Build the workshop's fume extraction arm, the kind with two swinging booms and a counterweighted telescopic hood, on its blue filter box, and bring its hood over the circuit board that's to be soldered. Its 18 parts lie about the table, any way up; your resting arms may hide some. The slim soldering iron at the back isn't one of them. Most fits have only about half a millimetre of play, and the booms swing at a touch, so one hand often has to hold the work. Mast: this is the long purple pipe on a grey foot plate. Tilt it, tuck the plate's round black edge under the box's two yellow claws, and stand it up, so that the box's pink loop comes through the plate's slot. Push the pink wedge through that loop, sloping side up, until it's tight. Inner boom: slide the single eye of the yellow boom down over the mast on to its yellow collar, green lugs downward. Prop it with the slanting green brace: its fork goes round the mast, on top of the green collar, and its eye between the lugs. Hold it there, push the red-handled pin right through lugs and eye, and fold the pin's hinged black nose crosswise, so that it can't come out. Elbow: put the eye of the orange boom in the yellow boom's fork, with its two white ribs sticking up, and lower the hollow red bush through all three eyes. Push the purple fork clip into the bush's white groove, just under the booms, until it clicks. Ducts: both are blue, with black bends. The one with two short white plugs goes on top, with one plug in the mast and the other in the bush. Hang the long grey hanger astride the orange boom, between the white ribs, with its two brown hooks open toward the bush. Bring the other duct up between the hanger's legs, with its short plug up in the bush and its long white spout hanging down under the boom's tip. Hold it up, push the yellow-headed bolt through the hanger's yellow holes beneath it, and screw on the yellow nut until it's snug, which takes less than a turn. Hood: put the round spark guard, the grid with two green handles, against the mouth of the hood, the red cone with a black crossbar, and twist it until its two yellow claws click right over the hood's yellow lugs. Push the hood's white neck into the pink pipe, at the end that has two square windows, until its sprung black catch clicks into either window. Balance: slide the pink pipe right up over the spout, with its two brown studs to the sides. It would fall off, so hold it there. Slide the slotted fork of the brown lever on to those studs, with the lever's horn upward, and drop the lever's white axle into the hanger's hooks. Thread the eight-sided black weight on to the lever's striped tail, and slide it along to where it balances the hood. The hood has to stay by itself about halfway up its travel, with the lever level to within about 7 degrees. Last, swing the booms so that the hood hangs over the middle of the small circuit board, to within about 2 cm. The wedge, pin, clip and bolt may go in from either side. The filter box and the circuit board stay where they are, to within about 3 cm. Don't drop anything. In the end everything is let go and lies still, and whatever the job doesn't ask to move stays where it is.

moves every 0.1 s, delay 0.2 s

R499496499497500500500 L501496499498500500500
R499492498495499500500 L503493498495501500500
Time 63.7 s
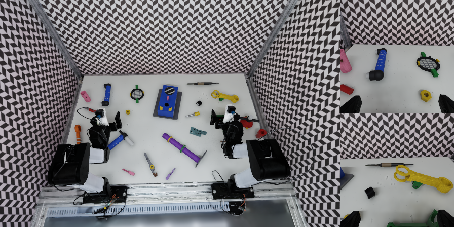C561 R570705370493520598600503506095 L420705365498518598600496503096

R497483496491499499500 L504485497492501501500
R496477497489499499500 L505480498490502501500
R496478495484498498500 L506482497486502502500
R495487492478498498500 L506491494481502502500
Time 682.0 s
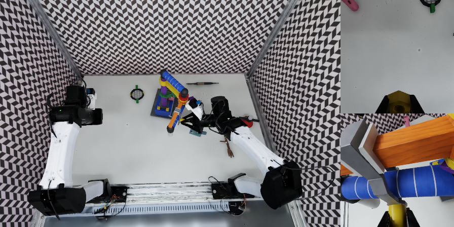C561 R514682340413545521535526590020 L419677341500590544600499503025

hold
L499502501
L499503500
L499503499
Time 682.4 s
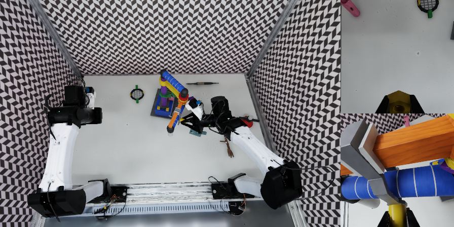C561 R514682340413545521535526590020 L419675342500588547600499503025

L499503499
L499503499
L499503499
L499503499
L499503499
R504501500500495500490 L500503499
R508501500500491500490 L500503499
R507501499499490500490 L500502499
R506501499499488500490
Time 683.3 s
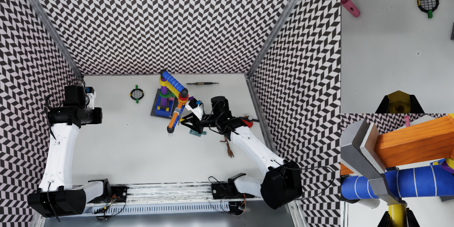C561 R514682340413545520534525591020 L419676342500588547600499503025

R506501496498485500490
R506501496498485500490
R506502494498485500490
R505502492498485501490
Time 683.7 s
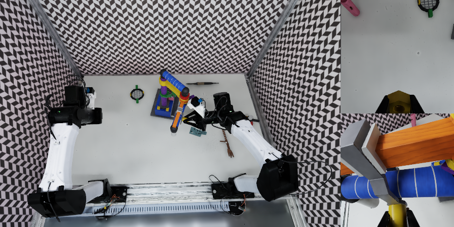C561 R517682342412545512525525594020 L419676342500588547600499503025

R502502491497488501490
R500502491497491502490
R499502492497494502490
R498501493496496502490
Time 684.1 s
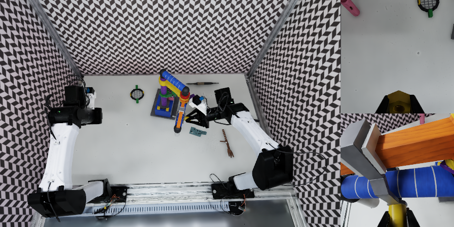C561 R519682343411546504516524596020 L419676342500588547600499503025

R498501495496497502490
R498501495495497502490
R499501496495498502490
R499501496496499501490
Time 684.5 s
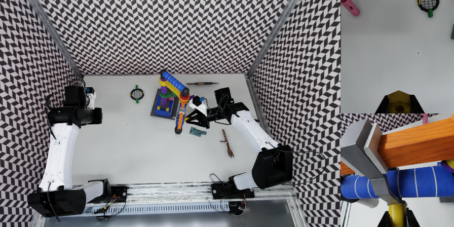C561 R519682342411546501513523596020 L419676342500589547600499503025

R499500497
hold
hold
hold
